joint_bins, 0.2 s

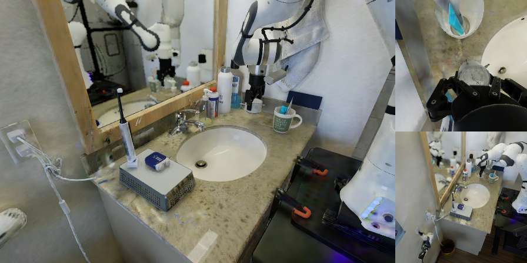R joints 7 36 -40 -116 35 139 -53, 498 -320 91, 0 0 -100, 6 100 0, 80. Camera 116 584 516, 54 -67 -51, -78 -63 -1

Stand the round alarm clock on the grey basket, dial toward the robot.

128 127 128 128 127 129 129 117
